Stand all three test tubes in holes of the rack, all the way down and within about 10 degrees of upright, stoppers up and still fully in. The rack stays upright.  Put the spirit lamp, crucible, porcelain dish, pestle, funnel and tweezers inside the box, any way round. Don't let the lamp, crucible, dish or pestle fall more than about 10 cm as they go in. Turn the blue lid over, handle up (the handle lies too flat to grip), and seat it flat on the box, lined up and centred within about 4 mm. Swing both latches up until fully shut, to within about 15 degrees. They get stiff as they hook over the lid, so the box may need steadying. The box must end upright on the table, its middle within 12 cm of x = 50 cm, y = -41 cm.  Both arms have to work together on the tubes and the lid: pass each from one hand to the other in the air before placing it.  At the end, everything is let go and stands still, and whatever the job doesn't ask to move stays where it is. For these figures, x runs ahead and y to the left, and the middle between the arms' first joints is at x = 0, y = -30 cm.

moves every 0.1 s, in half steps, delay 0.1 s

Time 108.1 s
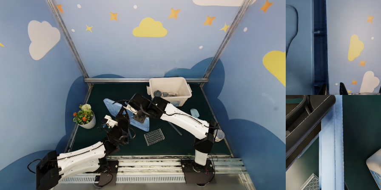C551 R493659338466584543542473586015 L474649343496493600497400493017

R501488504 L495512446485538554500
R502490504 L480526452482546569500
R502490504 L469544462478548581500
R502490504 L464560470477550590500
R501492504 L470572470473554592500
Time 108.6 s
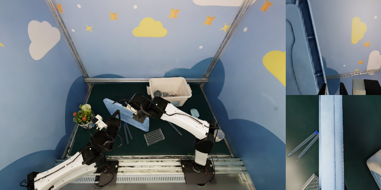C551 R493659338466584543543473586015 L467645334519498598518402495017

R503478506518496498490 L484574470472556584500
R505466507531492494490 L498568466473560572500
R508446513553484489490 L518552464478558553500
R508434513571478485490 L528536464487554540500
R508428519582474482490 L541518471493546525500
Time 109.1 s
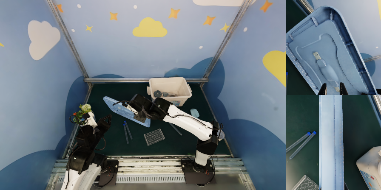C551 R495653339467578554539459583015 L455655332531525592556417504017

R505424528588476481490 L532506484500532516500
R504418534593476482490 L521496493503518510500
R501412536594478482490 L508490501505510507500
R503414536597476484490 L502488504507504505500
R505414536599476485490 L499486506507502505500
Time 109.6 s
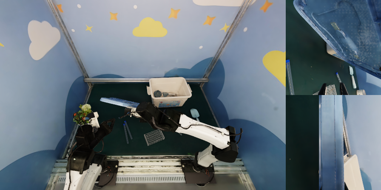C551 R499643341462549579517420558015 L460658328544531584561421497017

R533430554584482491490 L497486506506500503500
R560436573568486495490 L497486506506498503500
R582450588553490501490 L497490506
R585466584545486502490 L499492504
R576484571539480503490 L499492504
